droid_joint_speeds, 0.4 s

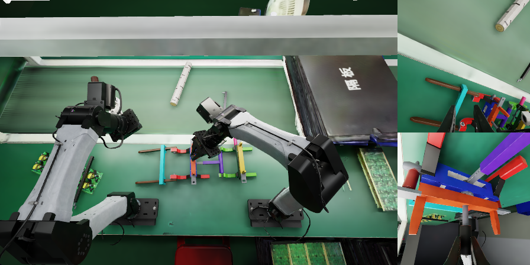R joints 41 100 69 -51 -41 101, 179 32 119, -35 56 -75, -84 -54 -1, 13. L joints 0 72 63 -62 11 -31, 268 239 179, 32 -19 -93, 44 -84 32, 23. Camera 3 5 773, 38 2 -92, 1 -100 -2

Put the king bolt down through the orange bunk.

[-0.01, 0.05, -0.12, 0.17, 0.00, -0.01, 1.00, 0.00, 0.00, 0.00, 0.00, 0.00, 0.00, 0.75]
